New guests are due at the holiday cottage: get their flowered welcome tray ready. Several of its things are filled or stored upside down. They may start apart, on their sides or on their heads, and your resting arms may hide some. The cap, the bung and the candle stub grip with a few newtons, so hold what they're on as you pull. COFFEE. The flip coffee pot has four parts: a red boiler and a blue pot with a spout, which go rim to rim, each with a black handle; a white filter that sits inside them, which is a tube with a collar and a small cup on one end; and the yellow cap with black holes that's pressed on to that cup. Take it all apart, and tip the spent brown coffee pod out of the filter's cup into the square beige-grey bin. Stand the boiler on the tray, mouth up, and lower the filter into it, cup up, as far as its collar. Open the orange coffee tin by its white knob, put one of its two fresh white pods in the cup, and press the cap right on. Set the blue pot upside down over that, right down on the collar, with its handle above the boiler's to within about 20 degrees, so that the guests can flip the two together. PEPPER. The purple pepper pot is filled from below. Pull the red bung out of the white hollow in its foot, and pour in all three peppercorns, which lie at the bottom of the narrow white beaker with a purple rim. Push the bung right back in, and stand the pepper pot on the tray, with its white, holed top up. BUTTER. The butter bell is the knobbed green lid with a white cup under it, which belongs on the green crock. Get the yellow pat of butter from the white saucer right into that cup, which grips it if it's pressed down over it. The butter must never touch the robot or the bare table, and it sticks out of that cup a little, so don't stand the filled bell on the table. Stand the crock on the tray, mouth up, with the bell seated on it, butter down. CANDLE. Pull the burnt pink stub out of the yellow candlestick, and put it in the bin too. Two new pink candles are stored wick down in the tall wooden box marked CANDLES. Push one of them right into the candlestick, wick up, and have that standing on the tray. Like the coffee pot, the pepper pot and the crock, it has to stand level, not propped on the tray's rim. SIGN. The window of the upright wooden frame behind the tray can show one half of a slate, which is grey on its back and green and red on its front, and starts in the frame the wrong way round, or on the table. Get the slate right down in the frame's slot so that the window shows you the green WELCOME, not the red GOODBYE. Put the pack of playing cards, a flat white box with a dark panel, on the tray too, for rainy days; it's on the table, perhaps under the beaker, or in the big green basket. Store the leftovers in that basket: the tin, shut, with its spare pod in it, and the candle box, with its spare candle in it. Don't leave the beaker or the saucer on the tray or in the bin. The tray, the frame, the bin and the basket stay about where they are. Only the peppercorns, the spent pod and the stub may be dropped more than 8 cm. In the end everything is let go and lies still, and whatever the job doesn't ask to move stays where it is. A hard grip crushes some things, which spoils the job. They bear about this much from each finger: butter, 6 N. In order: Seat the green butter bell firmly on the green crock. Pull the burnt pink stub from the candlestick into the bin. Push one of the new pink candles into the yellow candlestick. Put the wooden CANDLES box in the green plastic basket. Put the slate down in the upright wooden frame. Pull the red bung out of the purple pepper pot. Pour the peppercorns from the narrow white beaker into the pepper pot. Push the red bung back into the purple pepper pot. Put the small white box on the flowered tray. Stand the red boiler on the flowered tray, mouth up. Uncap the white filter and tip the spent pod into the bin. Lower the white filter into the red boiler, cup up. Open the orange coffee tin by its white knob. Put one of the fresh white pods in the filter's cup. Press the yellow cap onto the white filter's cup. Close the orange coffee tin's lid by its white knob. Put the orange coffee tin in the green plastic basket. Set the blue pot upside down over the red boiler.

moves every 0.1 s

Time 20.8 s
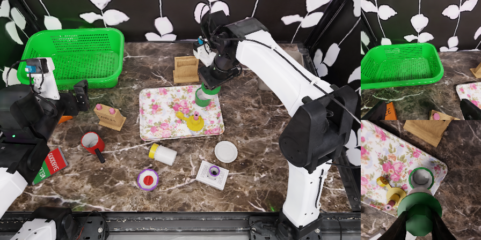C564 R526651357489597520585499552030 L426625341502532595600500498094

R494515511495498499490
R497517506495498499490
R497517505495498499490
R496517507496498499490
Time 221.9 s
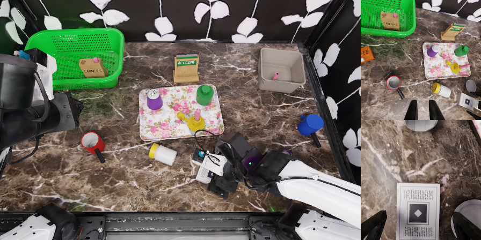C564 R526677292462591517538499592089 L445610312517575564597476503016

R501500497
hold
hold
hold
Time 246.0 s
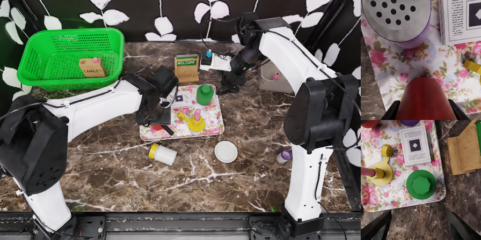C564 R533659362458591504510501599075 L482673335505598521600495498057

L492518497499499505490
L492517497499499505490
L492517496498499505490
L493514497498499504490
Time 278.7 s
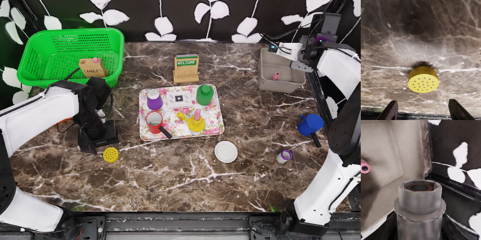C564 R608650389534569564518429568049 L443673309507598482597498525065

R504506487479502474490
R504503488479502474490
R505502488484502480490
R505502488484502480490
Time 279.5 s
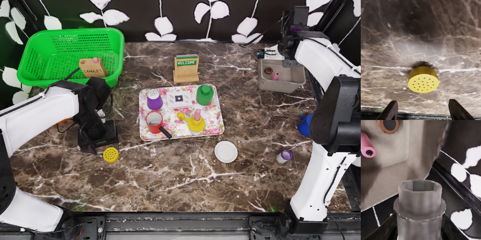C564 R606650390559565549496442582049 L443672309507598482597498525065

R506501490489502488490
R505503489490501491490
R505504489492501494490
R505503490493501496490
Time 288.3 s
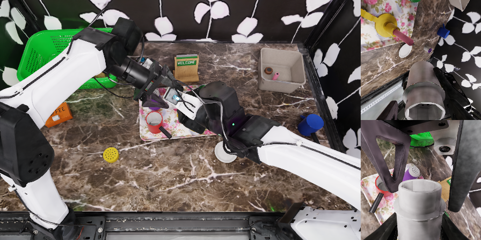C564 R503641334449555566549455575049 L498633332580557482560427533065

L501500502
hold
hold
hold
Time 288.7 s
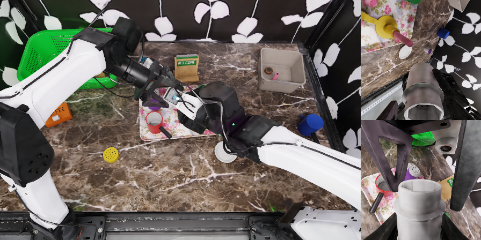C564 R503641334450555566549455575049 L498634333580558483560427532065

hold
hold
L500500500501500500465
L500499500501500500465
L500500500500500500481
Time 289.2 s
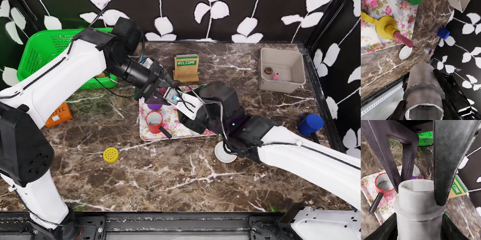C564 R503641334450555566549455575049 L498634333580558483560427532042

L500499499500500499489
L500499500500500499489
L500499500500500499489
L500498500
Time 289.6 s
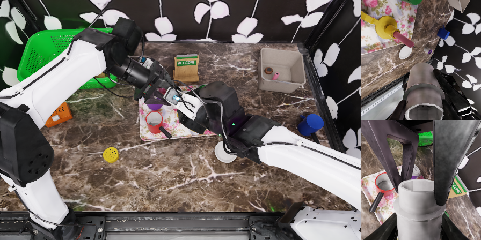C564 R504641334450555566549455575049 L498634333580558483560427532042

hold
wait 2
R499500500500500500518
R499500500500500500518
R499500501500500500513
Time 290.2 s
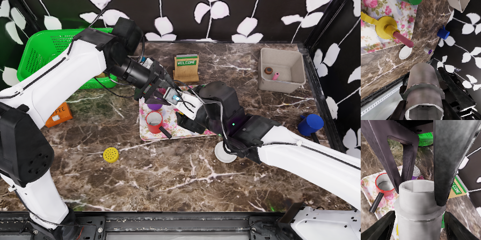C564 R503641334450555566549455575065 L498634333580558483560427532042

hold
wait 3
R500502500
R503499496
R507496493
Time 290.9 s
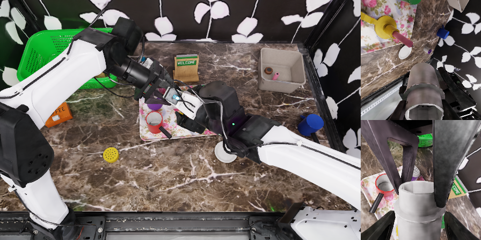C564 R503640334449555566549455575065 L498633333580557483560426532042

R512491486
R517488480
R521489475
R524495472497501497500
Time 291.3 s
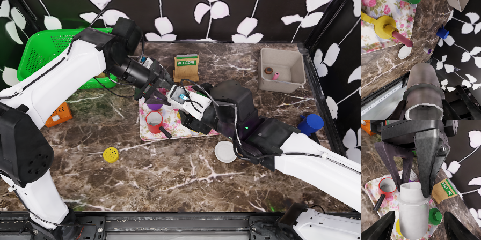C564 R506630329446550568550454573065 L498633333580557483559426532042

R530504473495502495500 L498503500501501503490
R534510476494504495500 L495505501502501506490
R540517481494507495500 L491508501504503512490
R544521486494509495500 L488510503506504517490
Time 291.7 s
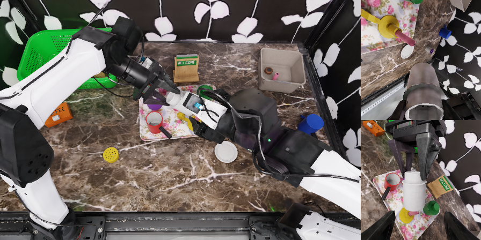C564 R514626322447549569550453573065 L497633332578561483563428530042

R545523489494511495500 L486514504508505522490
R545521491494511496500 L483524502507506526490
R532520493495508496500 L481532502505506529490
R521520496495506496500 L478535502505506531490
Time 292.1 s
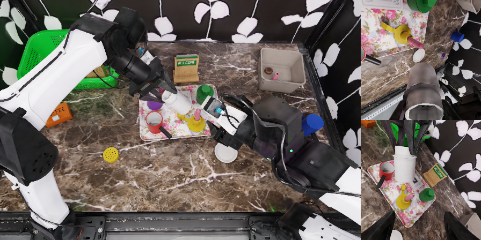C564 R524627320452550572555453569065 L494633333565575487576438519042

R511520498495504496500 L477532503505506531490
R508520499495503496500 L476530503506506531490
R508519499495503496500 L475527504507506531490
R508519499495503497500 L474527504507506531490
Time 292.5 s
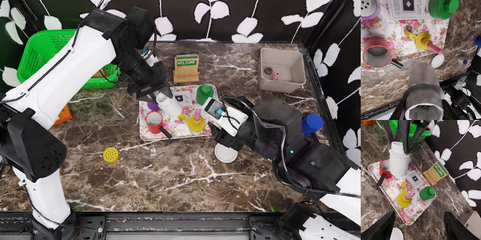C564 R525628319453552572555454570065 L490637333545589491589456510042

R507516499496503497500 L473525505507506532490
R505510500497503498500 L473524506507506532490
R502504501 L473523507506506531490
L473522506506505530490
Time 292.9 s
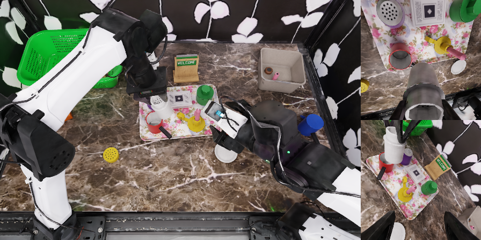C564 R526632319456555571556455570065 L485640334523597496597477502042

L476523506505504525490
R499498500 L480523505503503520490
R499498500 L484524505502502516490
R499498500 L486524505500502514490
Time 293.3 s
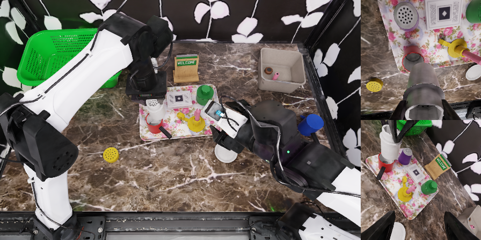C564 R527632319457555571556455569065 L482643334510599499599490499042

R499498500 L490523505500501511490
R499498500 L492522505500501509490
R500498500 L493525504500501509490
L493522504500501508490
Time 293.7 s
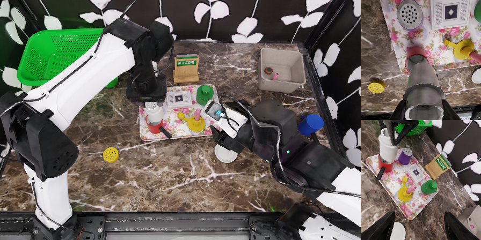C564 R527632319457555571556455569065 L481646334507600499600493499042

R500498500 L494517505500501507490
R499498500 L494513505501501507490
R499498500 L494512504500501507490
R500498500 L494512504500501507490
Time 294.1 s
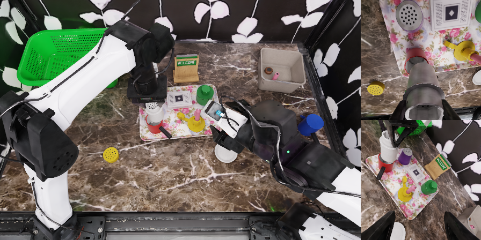C564 R527632319457555571556455569065 L481647334507600500600493499042

R500498500 L493512503500501507490
L494512502500501506490
R499498500 L496510501499501505490
L498506501499501503490
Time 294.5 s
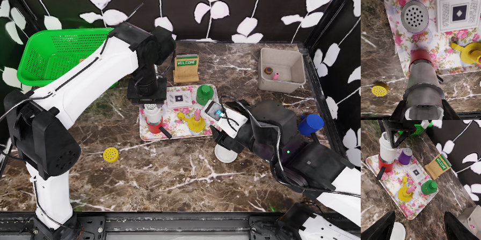C564 R527632319457555571556455569065 L480650335502600500600498498042

L499503500
hold
L500496500
L500496500
L500496500
L500496500
L500496500
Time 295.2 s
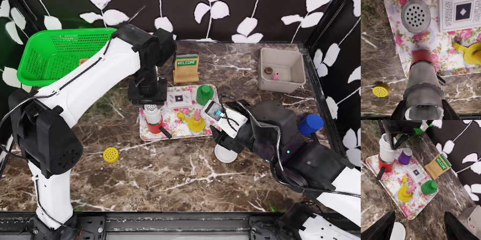C564 R527632319457555571556455569065 L479651335501600499600499498042

L501497500
L501497500
L500498500
hold
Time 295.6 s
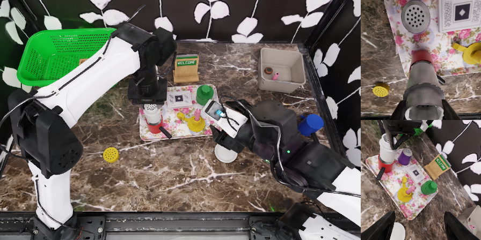C564 R527632319457555571556455569065 L479650335501600499600499498042

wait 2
L500499500499499500490
L499500500498499500490
L500500499497499500490
L500503498496499500490
L501505497495499501490
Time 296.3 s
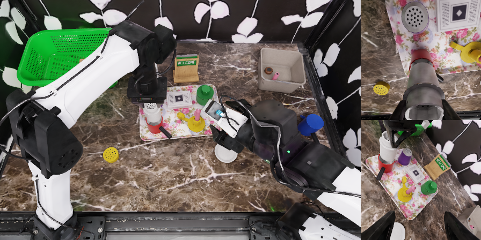C564 R527632319457555571556455569065 L480648335502600499600498498043

L501508498494499502490
L500510499495499502490
L499512498495500502490
L499511498496499502490
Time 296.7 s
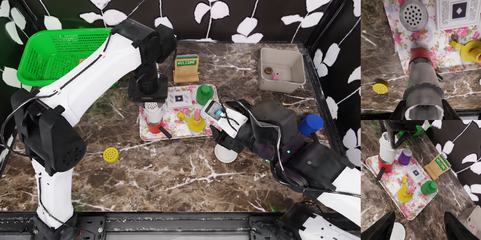C564 R527632319457555571556455569065 L480648335502600497600498498043

L499510499497499502490
L499510499497499502490
L499510499497499501490
L499510499497499501490
L499510499497499502490
L498509499498499502490
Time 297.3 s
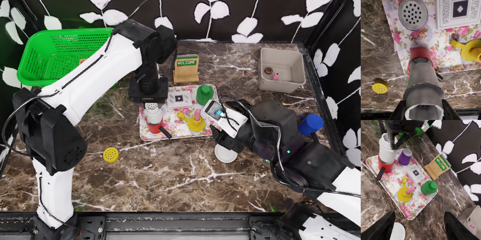C564 R527632319457555571556455569065 L480649335501600495600499498043

L498507500
L498503499
hold
hold
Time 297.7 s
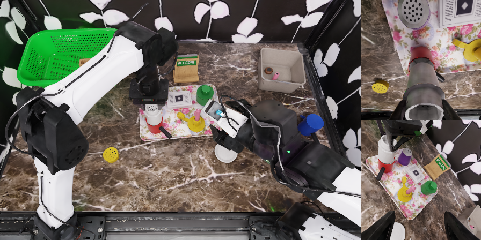C564 R527632319457555571556455569065 L480651334500600494600500498043

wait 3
L500499502
L500499503500501499490
L500500503
L500500502
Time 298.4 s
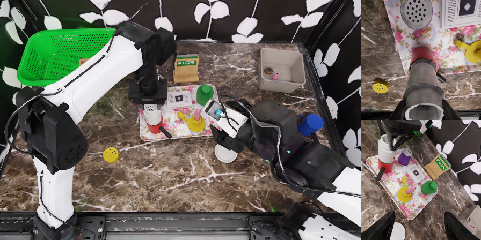C564 R527632319457555571556455569065 L479651334500600494600500499043

L501500502
L502500501
L502500501
L502500501
L502500501
L502500501
L502500501
